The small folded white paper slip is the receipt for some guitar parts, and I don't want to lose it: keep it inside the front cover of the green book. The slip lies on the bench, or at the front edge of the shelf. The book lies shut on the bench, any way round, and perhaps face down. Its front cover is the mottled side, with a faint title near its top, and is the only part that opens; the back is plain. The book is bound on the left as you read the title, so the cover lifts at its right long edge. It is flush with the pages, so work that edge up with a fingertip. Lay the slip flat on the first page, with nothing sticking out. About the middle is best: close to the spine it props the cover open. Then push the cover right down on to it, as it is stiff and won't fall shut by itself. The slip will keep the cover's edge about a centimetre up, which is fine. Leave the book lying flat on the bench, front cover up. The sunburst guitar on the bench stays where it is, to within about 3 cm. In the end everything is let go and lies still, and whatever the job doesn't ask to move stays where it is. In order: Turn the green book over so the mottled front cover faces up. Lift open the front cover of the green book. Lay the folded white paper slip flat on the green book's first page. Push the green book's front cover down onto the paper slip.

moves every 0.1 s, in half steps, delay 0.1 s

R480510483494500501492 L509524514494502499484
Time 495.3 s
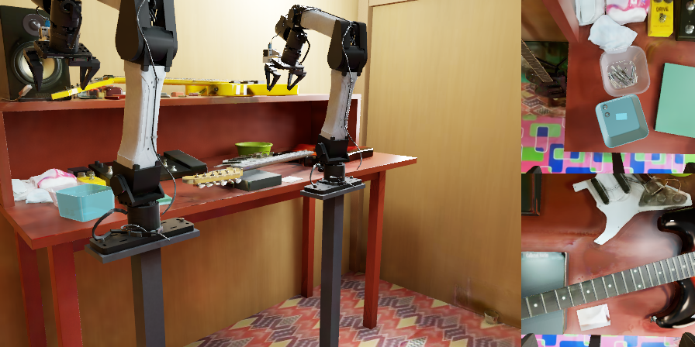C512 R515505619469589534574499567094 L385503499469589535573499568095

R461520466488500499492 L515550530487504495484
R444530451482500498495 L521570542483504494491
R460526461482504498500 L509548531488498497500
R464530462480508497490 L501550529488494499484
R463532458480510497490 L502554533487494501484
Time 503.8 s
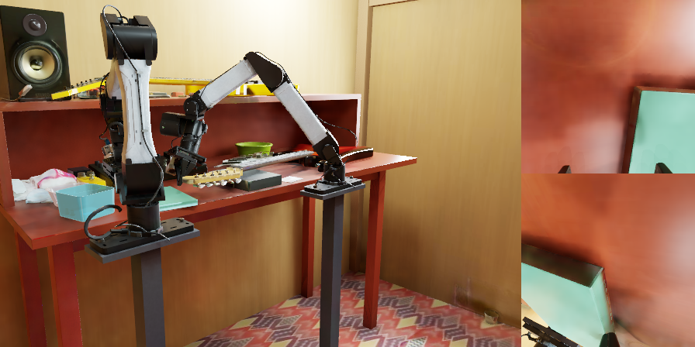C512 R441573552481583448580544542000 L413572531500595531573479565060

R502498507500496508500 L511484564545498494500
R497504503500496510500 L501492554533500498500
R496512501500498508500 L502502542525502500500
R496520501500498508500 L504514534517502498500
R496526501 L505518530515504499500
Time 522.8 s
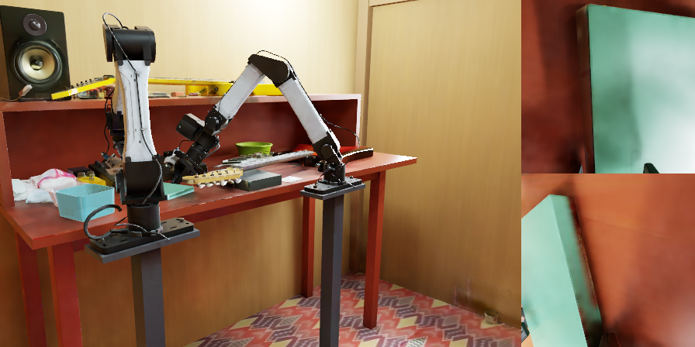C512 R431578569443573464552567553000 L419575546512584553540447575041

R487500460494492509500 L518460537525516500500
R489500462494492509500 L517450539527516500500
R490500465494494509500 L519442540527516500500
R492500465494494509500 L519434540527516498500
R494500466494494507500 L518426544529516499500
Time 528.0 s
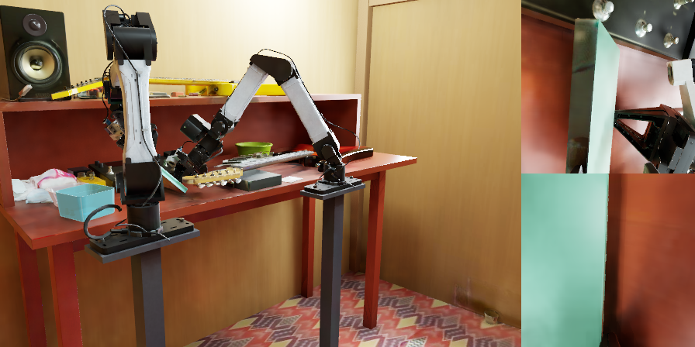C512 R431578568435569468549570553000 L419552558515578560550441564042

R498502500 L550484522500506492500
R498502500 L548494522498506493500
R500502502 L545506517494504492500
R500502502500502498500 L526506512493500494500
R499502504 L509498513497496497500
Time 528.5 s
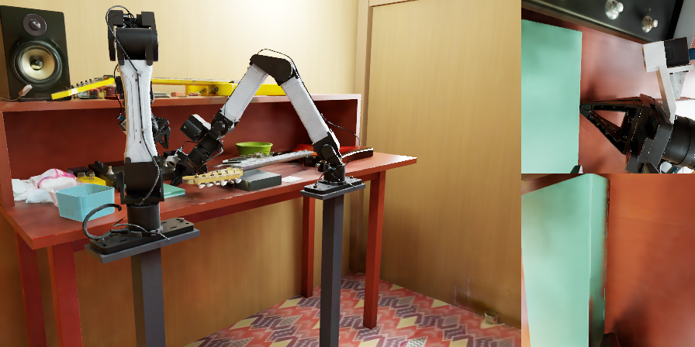C512 R431578568436569468549570553000 L428551562520579558551441562042

R499502506 L503494511
R501502506 L505496512
R501502506 L503496511
R501502506 L500498510497496503500
R501502506 L496498507497496503500
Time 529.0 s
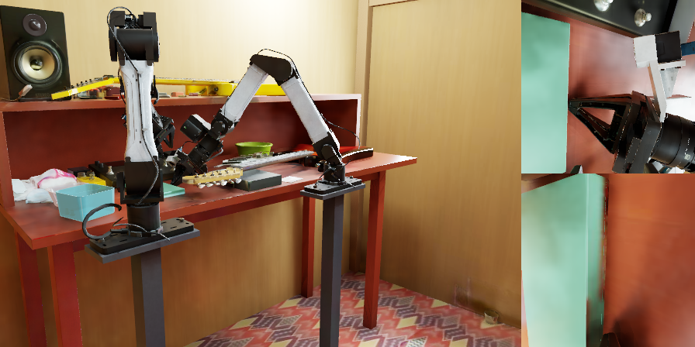C512 R431578568436569468549570553000 L430550564521579558550440562042

R501502506 L491500504499496504500
R501502506 L490500500
R501502506 L490502500
R501502504 L490502500
R501502504 L492500500
R501502504 L492500500
R501502504 L492502500
R501502506 L492502500
R501502504 L492500500
R499502504 L492500500
L492500500
L492500500
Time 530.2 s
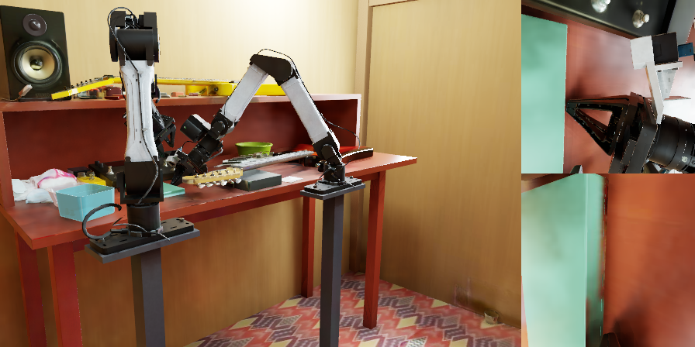C512 R431578568436570468549570553000 L430550564521579558551441563042

L492500500
L492500500
L494500501
L496500501
hold
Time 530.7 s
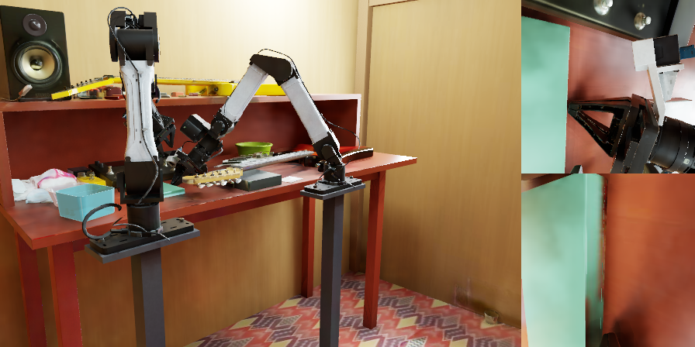C512 R431578568436570468549569553000 L430550564519579558551442563042

hold
L479516485
L458532469502500500500
L462532468
L460536461506502501500
L463526466512508501500
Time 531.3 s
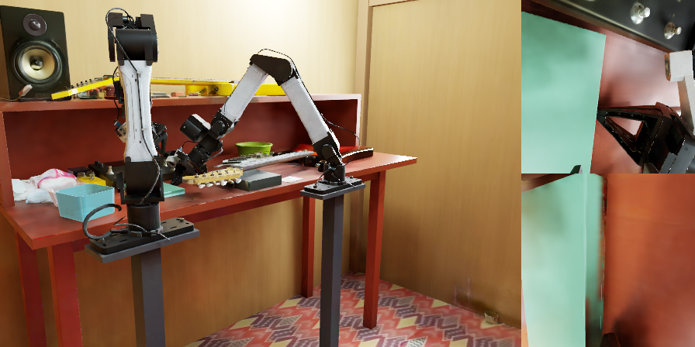C512 R431578568436570468549569552000 L422556559516581556547444568042

L476516473512510501500
L465512473514508501500
L461512474518510502500
L475512475516510502500
L475516475514510503500
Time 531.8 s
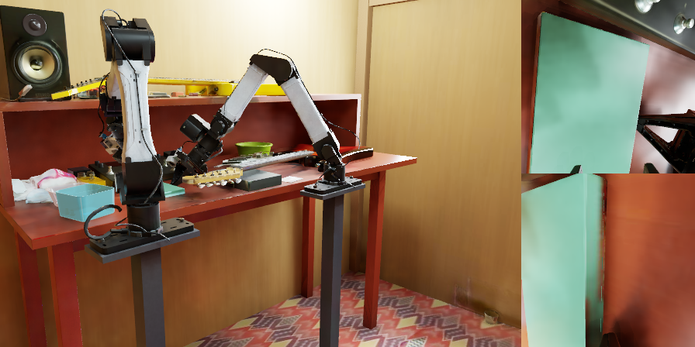C512 R431578568436570468549569552000 L413564552516580557546442568042

L480518483516512504500
L488512489514512503500
L494520492510510500500
L500528498508510500500
L509540498506510499500
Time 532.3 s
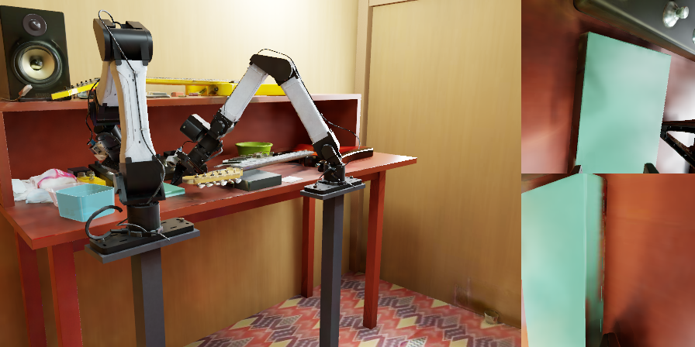C512 R431578568436570468549569552000 L409567550516578561549440564042

L511544497504508499500
L511532498506506499500
L511522505506506499500
L513518507506506499500
L511514505504506499500
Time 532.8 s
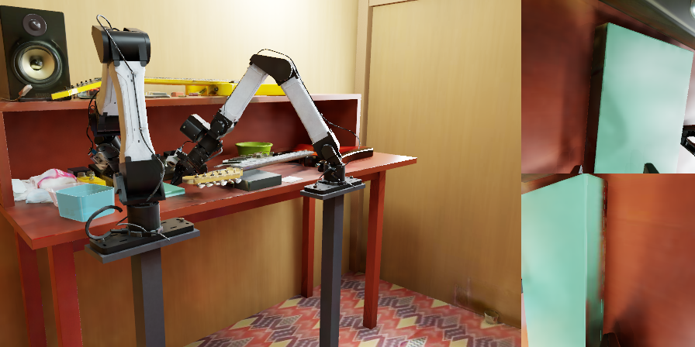C512 R430578568436570468549570552000 L409573550516578561549440563042

L514514503504504499500
L520514503503504497500
L521514505503504497500
L523516506
L518514502
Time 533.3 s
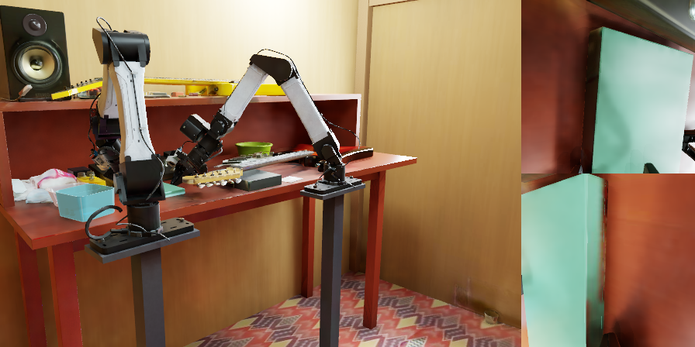C512 R430578568436570468549570552000 L410574551516577562550440562042

L518512500
L517512496
L517512496
L517512496
L517512496
L517512496
L517512496
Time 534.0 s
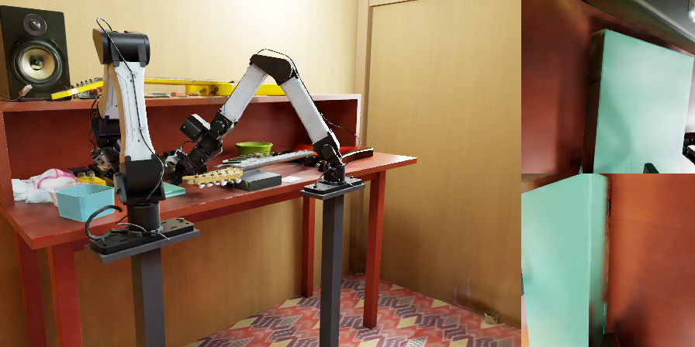C512 R430578568436570468549570552000 L410575552515576563550439562042

L517510496499504496500
L516510494497504495500
L516510494497504495500
L516510494497504495500
R493500488 L522504503502510492500
R483500475500498502500 L526496512504514491500
R478492472499496506500 L535490519507518487500
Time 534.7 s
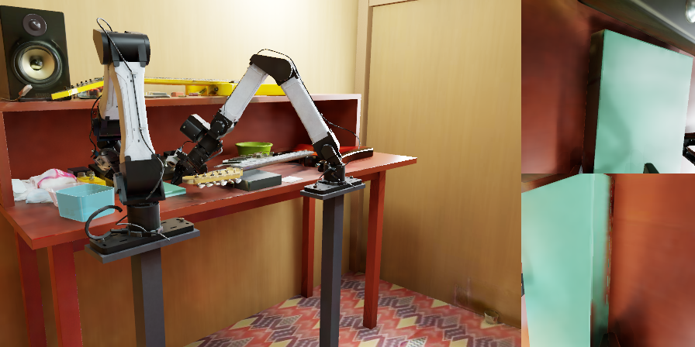C512 R430578568436570468550570552000 L410575552515576563550439561042

R473486467498492510500 L543484525512520486500
R474484465499492512500 L543474525513520487500
R474484465499490512500 L544466523515520487500
R473484467499492512500 L541454526517520490500
R473484467499492512500 L540444530517520490500
R475486467499490512500 L539434534519520490500
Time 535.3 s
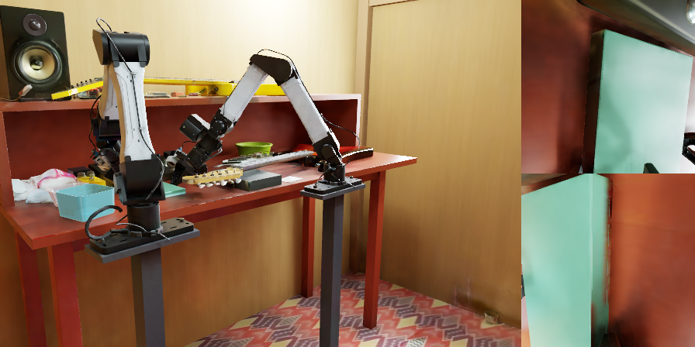C512 R430578568436570469550569551000 L410575552516576563550439561042

R475486467499490512500 L539426536519520490500
R475486467499490512500 L541420537519520490500
R475486467499490512500 L545414536519520490500
R477486468500490510500 L549410537519520490500
R479486468500492510500 L553404537519518490500
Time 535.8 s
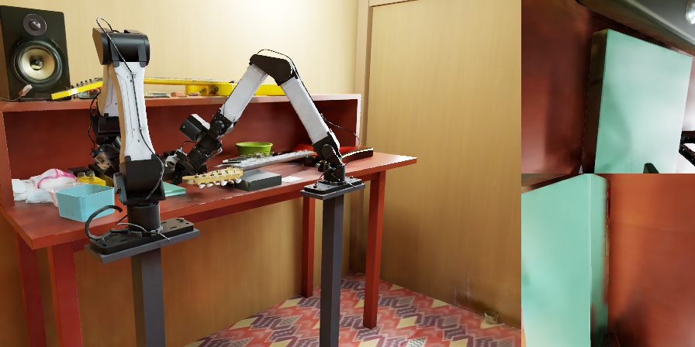C512 R430578569436570469550569551000 L410573552517578560549440563042

R478488470500492510500 L552404539519516490500
R480488471500492510500 L552404539519516490500
R480490471500492510500 L554406540517516490500
R482490473500492508500 L554408540517514490500
R482490473500492508500 L553418537519516488500
